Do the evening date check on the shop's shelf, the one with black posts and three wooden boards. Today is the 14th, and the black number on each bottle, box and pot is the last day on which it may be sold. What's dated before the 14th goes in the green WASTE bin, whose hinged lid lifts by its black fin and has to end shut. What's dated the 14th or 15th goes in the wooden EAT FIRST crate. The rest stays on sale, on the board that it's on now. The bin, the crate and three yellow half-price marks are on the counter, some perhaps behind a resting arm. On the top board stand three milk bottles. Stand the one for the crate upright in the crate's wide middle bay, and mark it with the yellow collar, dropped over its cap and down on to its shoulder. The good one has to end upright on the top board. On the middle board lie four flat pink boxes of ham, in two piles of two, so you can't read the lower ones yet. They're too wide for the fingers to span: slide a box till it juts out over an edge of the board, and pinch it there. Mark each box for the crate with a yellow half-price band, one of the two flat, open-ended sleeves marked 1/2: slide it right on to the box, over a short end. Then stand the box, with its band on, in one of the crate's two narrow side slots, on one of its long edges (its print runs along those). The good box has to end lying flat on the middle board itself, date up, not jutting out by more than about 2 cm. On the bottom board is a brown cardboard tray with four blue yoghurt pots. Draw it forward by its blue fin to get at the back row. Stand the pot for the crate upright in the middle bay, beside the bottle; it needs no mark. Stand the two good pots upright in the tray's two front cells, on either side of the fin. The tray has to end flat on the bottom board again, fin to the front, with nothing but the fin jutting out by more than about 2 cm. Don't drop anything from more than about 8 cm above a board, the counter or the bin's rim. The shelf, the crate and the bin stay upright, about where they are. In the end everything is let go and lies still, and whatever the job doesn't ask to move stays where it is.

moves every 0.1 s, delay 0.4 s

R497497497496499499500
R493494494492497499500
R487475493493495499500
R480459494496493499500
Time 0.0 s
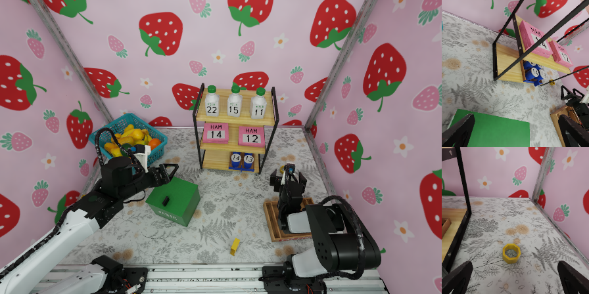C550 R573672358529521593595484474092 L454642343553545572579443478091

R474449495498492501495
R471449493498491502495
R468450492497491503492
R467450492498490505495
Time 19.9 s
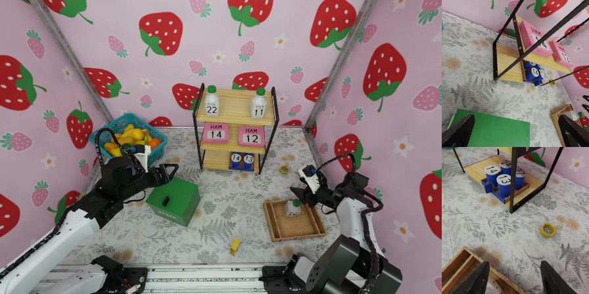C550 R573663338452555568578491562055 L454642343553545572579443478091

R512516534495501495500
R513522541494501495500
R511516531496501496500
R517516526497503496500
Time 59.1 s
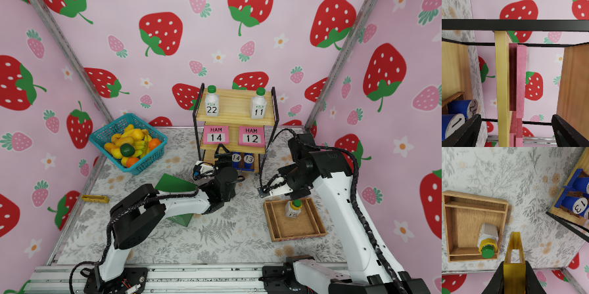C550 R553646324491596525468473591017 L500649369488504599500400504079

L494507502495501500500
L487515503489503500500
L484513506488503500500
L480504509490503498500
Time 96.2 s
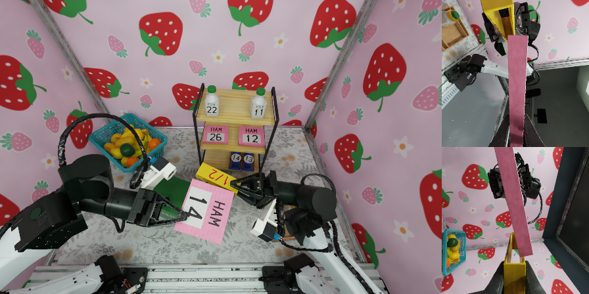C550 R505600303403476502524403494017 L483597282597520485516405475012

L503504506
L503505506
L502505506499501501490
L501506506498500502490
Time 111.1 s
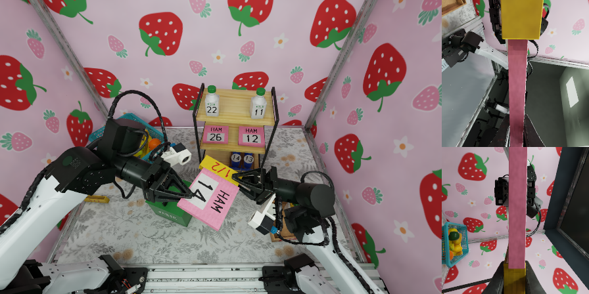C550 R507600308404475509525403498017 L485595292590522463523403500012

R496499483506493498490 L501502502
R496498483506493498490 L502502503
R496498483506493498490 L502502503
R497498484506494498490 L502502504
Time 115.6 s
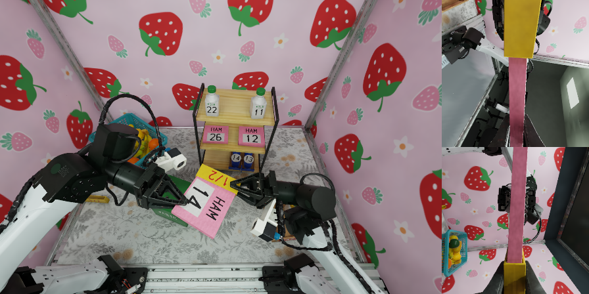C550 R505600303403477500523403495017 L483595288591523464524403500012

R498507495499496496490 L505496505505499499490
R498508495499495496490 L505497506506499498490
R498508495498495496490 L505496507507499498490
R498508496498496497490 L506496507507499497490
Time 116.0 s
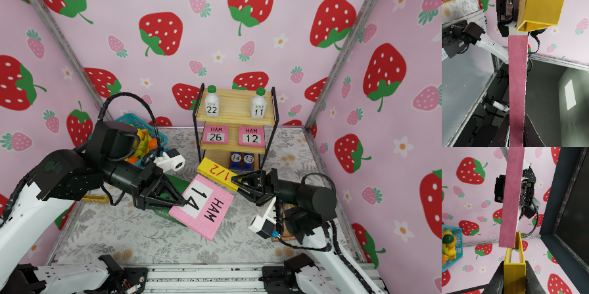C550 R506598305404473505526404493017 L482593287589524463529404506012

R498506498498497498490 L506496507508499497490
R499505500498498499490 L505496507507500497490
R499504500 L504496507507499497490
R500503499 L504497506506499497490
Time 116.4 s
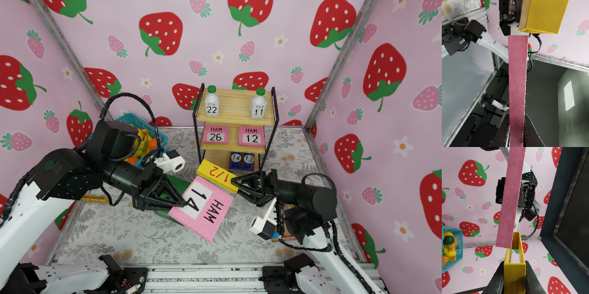C550 R506599303403475503525403492017 L482593286589525463530405507012

R500502498 L502498505505499498490
R500502498 L501499503503500498490
R500503500
R500503501
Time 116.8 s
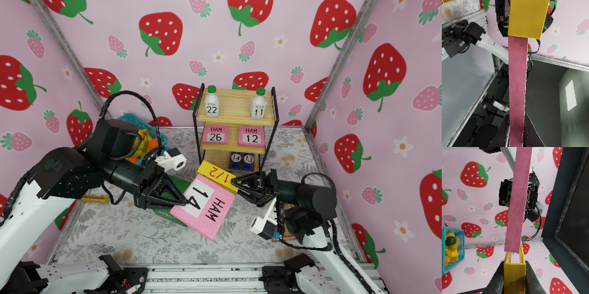C550 R506600304403476502524403494017 L483592287590525464529404504012

R499504501
R499503500
R500503501
R499504501
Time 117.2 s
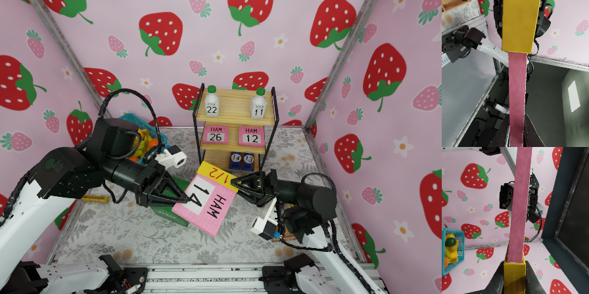C550 R506599303403475501524403493017 L483592288590526465528404501012

R499503501 L500499498
R499503501 L500499498
R499502501 L500499498
R499502501 L500499498
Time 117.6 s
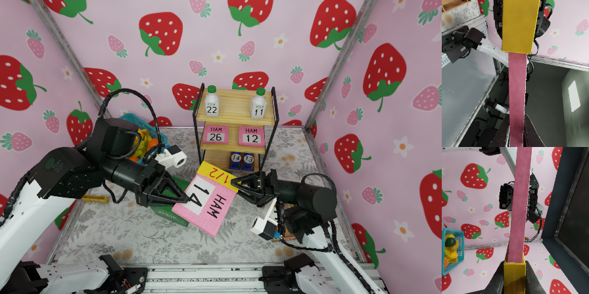C550 R506599303403475501525403493017 L483592288590526465528404501012

L499500499
L498502499501501497490
L498504499500501497490
L497506498500501497490
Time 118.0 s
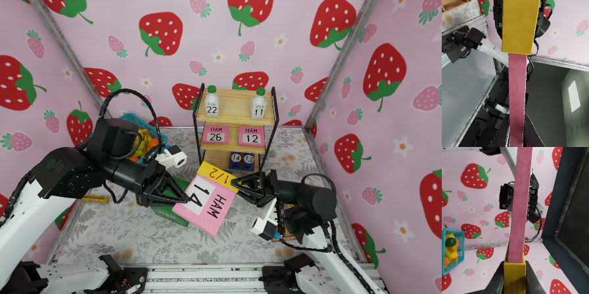C550 R506599303403475501524403493017 L483593288590526465528404501012

L498503498
R500498500 L498501497
R501497500 L499500497
R501497499 L499500497
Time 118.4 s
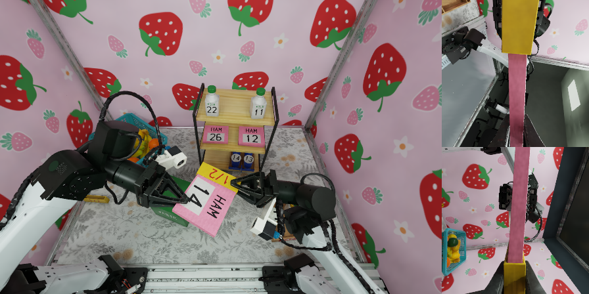C550 R505600303403477501523403495017 L483594289591524465526403500012

R501497499 L499500497
R501497500 L498500497
R500498500 L498500497
R500498500 L499500497
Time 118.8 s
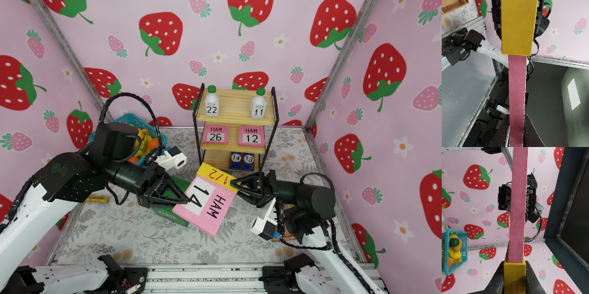C550 R505601303403477501523403495017 L483595289591523465525403500012

R501498500 L499500497
R501498501 L499500498
hold
hold
L499500498
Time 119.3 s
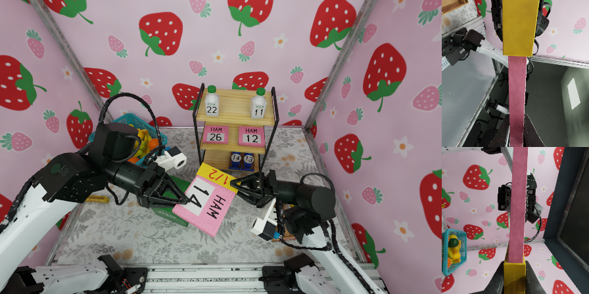C550 R505600303403476501523403494017 L483594289591523465524403499012

L499501498
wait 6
L501501501501498500490
L503500503503496499490
L504501503505494499490
L505501504506492499490
R500498501 L505501504507491499490
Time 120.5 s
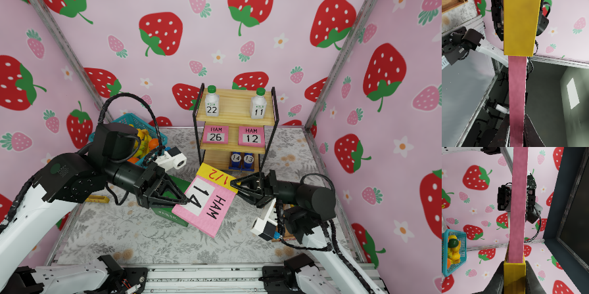C550 R505600303403476501524403495017 L483594288591522465524403500012

L506502505506491500490
L508503512506490501490
L511504517506490501490
L511505520505490501490
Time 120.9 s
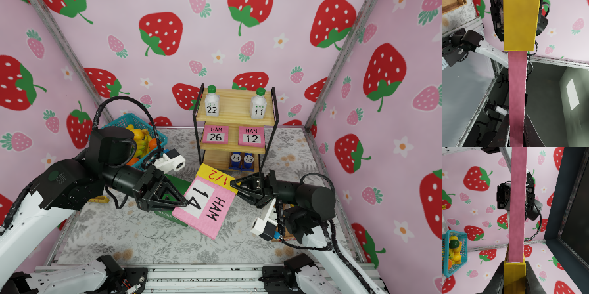C550 R505600303403477500523403495017 L483595287592521466522403500012

L510504521505491501490
L508502520506492501490
L508501518506493501490
L507501518506493501490
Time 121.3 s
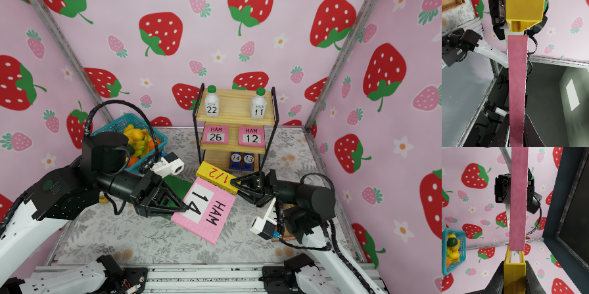C550 R505600304403476502524403494017 L483595285592521468522402499012

L507501517506493501490
L507500517506493500490
L507500516506493500490
L506500515506493500490
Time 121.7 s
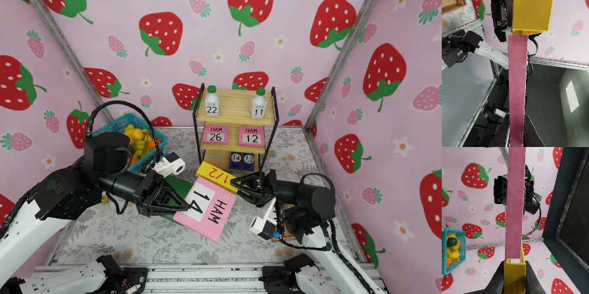C550 R505600304403476502524403494017 L484596286593521469522402500012

R500501498 L505500514505494500490
R499501496 L504500512504495501490
R499501495 L503500510504496500490
R499501495 L503500508503496500490
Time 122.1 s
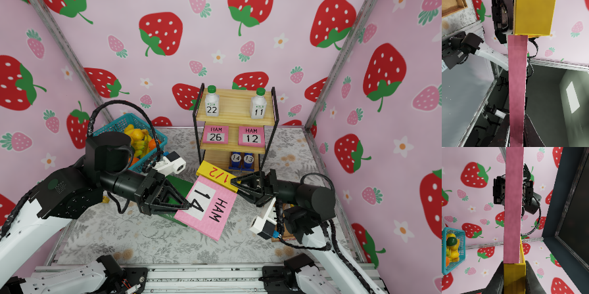C550 R506600304403475503525403494017 L484596287593521471522403499012

R499501495 L502500507503496500490
R499501495 L501500507503496500490
R499500495 L501500507503496500490
R499500495 L501500507503496500490
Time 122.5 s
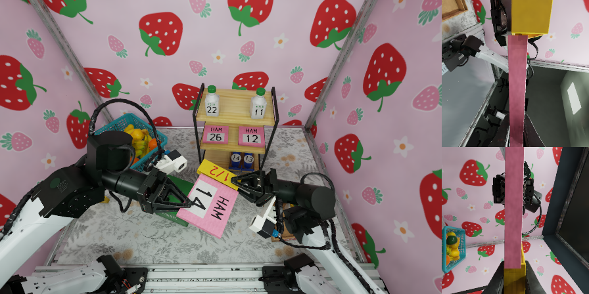C550 R506600305403475504525403495017 L485596287593522471522403499012

R499501496 L499500503503496500490
R499500495 L497500499503495499490
R499500495 L495500496504495499490
R499500495 L493500493505495498490
R499500496 L493502492506495497490
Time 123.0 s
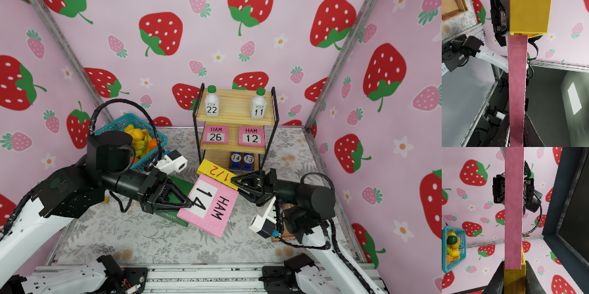C550 R506600305403475504525403495017 L485596287593522471522403498012

R500499498 L494504491507495496490
R500498500 L495505491508495495490
R501498501 L496505492508496495490
R501497502 L497507493507497496490
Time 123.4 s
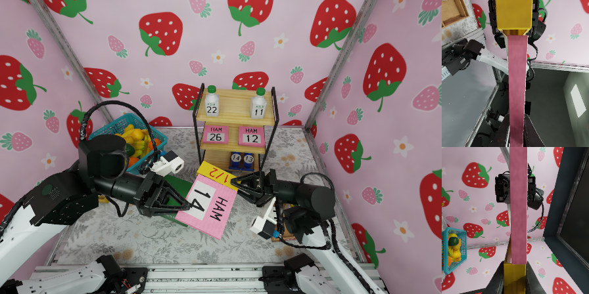C550 R506600304403476502524403495017 L484595286594522476521403494012

R501498502 L498508493506498496490
R501498503 L498506494504499497490
R501498503 L498507494504500497490
R501498503 L498509493504500498490
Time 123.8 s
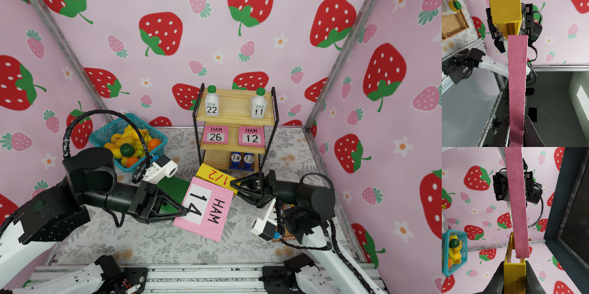C550 R505601303403477500523403494017 L483597284597520484517403485012

R500499503 L498508493503500498490
R500499503 L498509493504500498490
R500499503 L498510493505501498490
R500499502 L498510493503501499490
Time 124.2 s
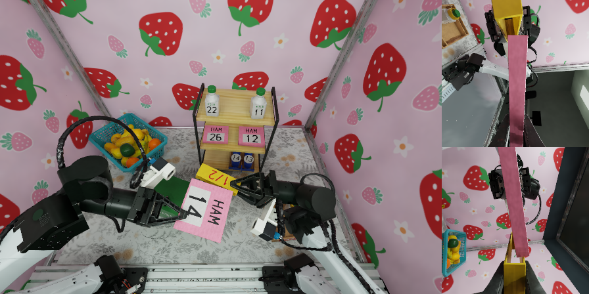C550 R505600303403477500523403494017 L483598283598518487515403480012

L497508493
L497506493
L497506493500503500490
L497507492500504500490
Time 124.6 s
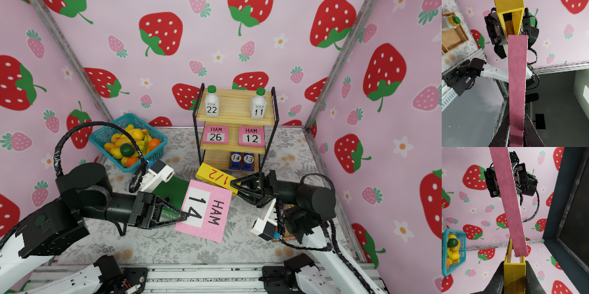C550 R505600303403476501524403494017 L483600283598516491513404475012

L497507492499504501490
L498506492499504501490
L498503493499504501490
L498503493499503501490
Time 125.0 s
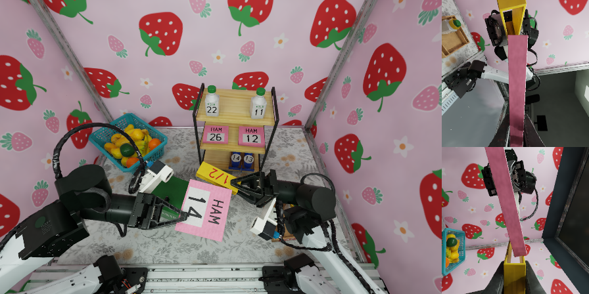C550 R506600303403476501524403494017 L483600283598516492513404474012

L499502493499503500490
L499503494498503501490
L500502496498502501490
L500501497
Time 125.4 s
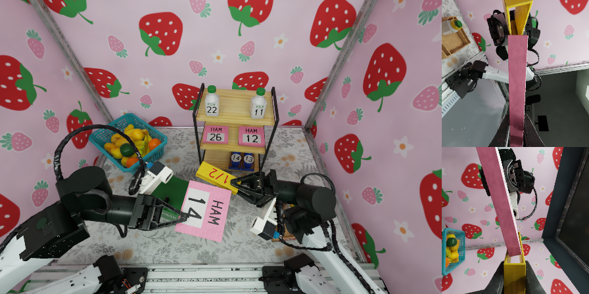C550 R505600303403476501524403494017 L483601283598516492513404473012

hold
hold
hold
hold
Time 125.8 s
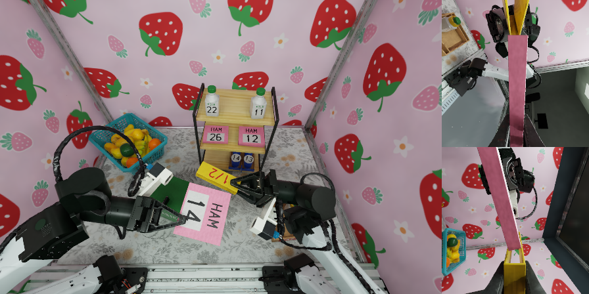C550 R505600303403476502524403494017 L482601282598516490513404474012

hold
L501498502500500500490
L502497503501501501490
L503495505
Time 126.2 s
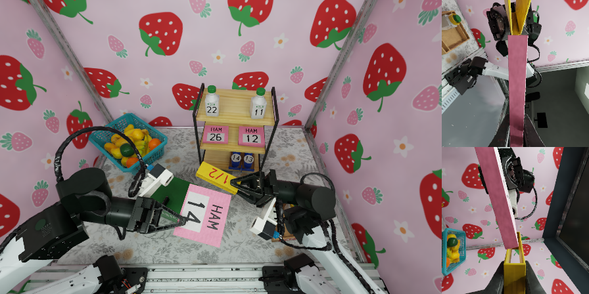C550 R505600303403476502524403494017 L482602281598516489513404474012

L502490505503501501490
L501490503503500500490
L499492503503500500490
L497494501503499499490
L497493501503499499490
L498493502503499498490
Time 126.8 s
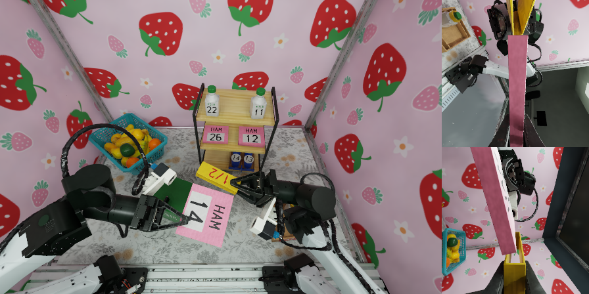C550 R505600303403476502524403494017 L484601282597519487515404476012

L498492502504499498490
L498493502503499498490
L498494501503499499490
L499497501
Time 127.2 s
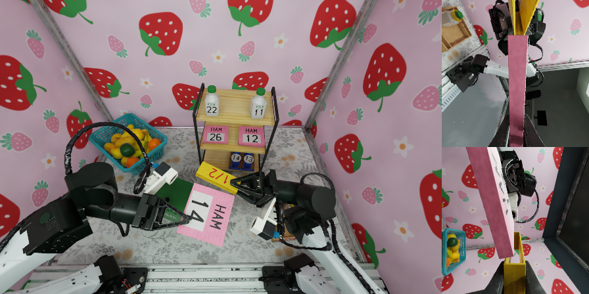C550 R505600303403476502524403494017 L484602282597520487516404476012

hold
hold
hold
hold
